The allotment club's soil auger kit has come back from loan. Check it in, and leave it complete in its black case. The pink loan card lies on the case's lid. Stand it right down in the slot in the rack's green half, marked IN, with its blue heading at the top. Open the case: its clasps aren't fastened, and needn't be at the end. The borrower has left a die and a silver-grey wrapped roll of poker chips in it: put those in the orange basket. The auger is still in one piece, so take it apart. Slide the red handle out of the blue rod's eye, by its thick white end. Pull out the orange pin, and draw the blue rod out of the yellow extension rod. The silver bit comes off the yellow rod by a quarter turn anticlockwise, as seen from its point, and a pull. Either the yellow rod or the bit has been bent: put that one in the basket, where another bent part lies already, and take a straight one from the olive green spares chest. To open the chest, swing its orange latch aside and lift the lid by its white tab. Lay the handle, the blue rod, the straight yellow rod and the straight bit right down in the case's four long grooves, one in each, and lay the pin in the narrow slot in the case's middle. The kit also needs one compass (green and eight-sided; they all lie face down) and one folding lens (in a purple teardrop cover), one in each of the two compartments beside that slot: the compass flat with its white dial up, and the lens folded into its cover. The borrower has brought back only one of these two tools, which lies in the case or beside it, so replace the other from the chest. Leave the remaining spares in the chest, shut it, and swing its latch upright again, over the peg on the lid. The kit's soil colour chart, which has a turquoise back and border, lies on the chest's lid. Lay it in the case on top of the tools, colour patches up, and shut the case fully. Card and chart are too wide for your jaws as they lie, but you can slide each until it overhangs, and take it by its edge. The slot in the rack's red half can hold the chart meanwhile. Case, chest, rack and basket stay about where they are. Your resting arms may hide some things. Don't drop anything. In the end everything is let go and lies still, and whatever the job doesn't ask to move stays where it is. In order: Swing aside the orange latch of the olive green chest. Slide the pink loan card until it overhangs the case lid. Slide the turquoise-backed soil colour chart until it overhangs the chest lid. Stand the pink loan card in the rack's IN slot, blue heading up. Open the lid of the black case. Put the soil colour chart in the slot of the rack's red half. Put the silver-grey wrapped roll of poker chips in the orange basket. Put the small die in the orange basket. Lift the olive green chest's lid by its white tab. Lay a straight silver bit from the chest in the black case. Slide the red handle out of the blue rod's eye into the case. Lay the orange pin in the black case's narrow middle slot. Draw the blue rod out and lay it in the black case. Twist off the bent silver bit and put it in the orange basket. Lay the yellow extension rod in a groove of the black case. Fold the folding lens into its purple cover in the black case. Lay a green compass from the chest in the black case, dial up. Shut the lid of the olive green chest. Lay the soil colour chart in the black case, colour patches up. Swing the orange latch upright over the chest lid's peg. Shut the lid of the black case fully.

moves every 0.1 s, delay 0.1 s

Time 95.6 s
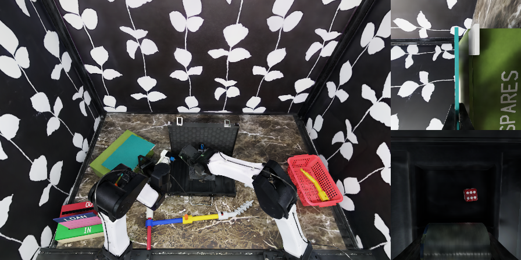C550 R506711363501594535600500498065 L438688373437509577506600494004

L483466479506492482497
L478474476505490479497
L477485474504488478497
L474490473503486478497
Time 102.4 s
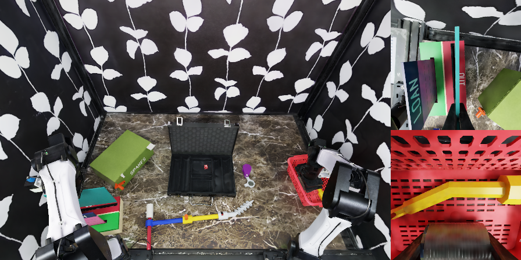C550 R621715352518598502512500401065 L394669323468595498486498599004

R501495499 L494505495497497502497
R501495499 L494505495497497502497
R502494499 L494505495496497502497
R501494499 L495504495496497503497
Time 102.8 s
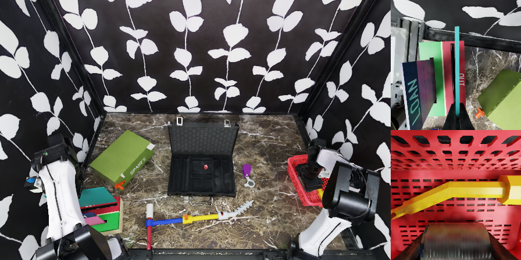C550 R621715352518598502512500401065 L394670322468595498485498599004

R501495499 L495502496497498503497
R501495499 L496502497497499502497
R501495500 L497501499
R501495500
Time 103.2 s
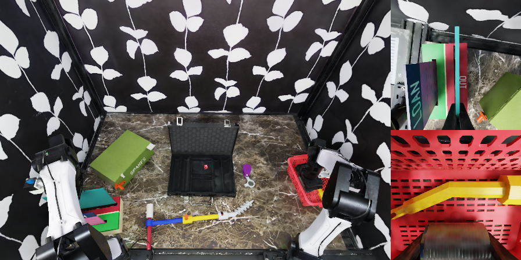C550 R621715352518598502512500401065 L393670321467594495484500599004

R501495500
R501495500
R501495500
R501495501
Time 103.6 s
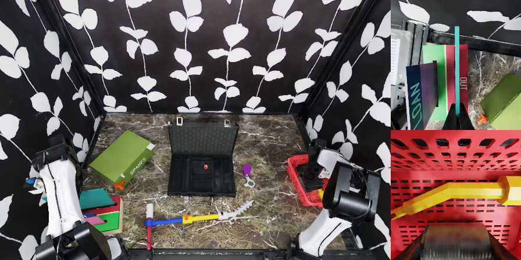C550 R621715352517598502512500401065 L392671321466594494484500599004

R500495502
R500496502
R500497502
R500498501
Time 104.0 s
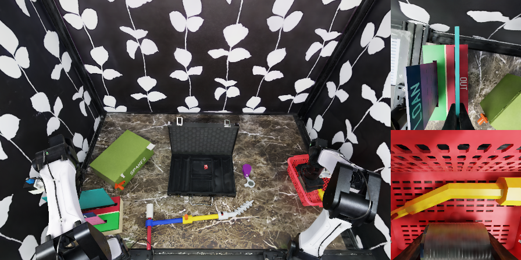C550 R622714352518598503512501401065 L392671321466594494484500599004

R500498501
hold
hold
R500499502
R500499502
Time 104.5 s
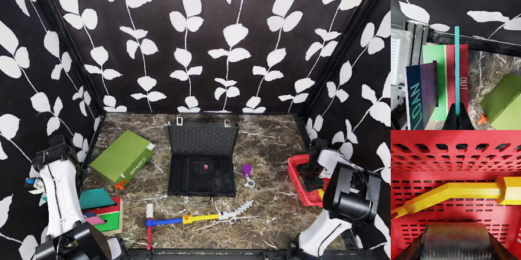C550 R621714352517598503512501401065 L392671321466594494484500599004

R501499502
R501499502
R501499502
R501499502
R501499502 L500502501
L500504501501500500497
L500506501
L501508501
L501509500
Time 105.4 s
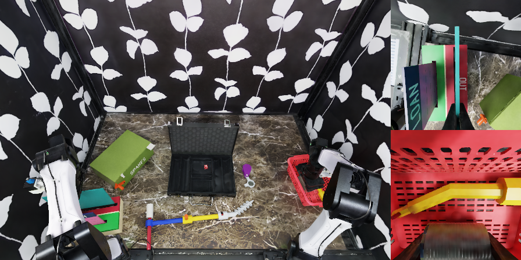C550 R622713353518598503512501401065 L392671322466594494484500599004

L501508500
L501507500
L501507500
L501507500
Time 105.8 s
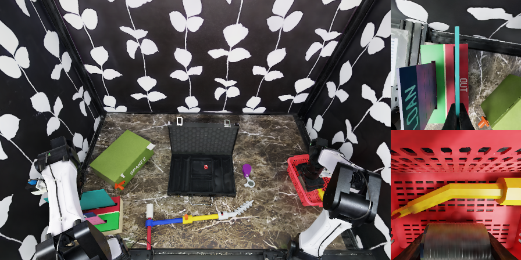C550 R622713353518598503512501401065 L392674322466594494484501599004

L501507500
L501509501
L500511501
L500514501
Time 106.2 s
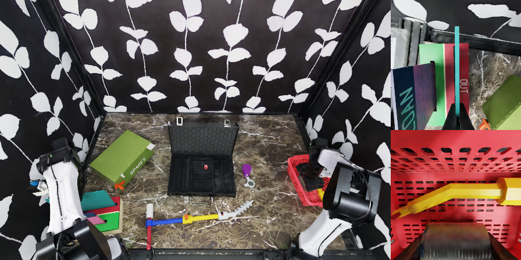C550 R622713353518598503512501401065 L392676322466594493484501599004

L500515501
L500515501503500501497
L500513501503500502497
L500511502503500501497
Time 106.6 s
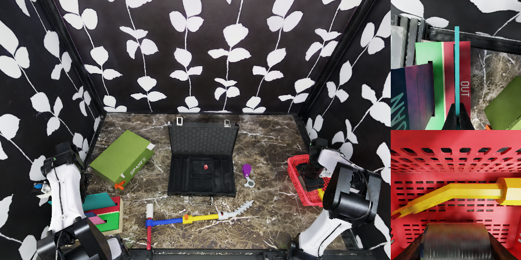C550 R622713353518598503512501401065 L392681322467594493484502599004

L500509502
L500509501
L501509501
L501509501
